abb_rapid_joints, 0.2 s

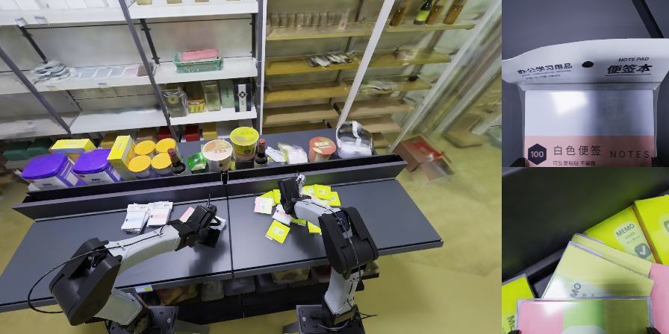R joints 17 109 61 -6 32 31, 448 -262 56, 63 -35 -69, -43 -90 7, 76. L joints -36 92 47 -22 -8 -14, 288 128 35, 39 -12 -91, -35 -94 -3, 76. Camera -48 -52 854, 65 0 -76, -1 -100 -1
T_ROB_R: MoveAbsJ [17.4,109.0,61.1,-6.3,31.7,30.5], vmax, fine, tool0;
T_ROB_R: g_MoveTo 75.8;
T_ROB_L: MoveAbsJ [-36.4,92.3,47.4,-22.3,-8.0,-14.0], vmax, fine, tool0;
T_ROB_L: g_MoveTo 75.7;

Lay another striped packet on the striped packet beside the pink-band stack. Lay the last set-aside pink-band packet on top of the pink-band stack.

T_ROB_R: MoveAbsJ [17.3,104.2,63.2,-9.5,31.7,30.5], vmax, fine, tool0;
T_ROB_R: g_MoveTo 34.6;
T_ROB_L: MoveAbsJ [-35.1,87.6,50.5,-25.0,-7.3,-12.3], vmax, fine, tool0;
T_ROB_L: g_MoveTo 34.5;
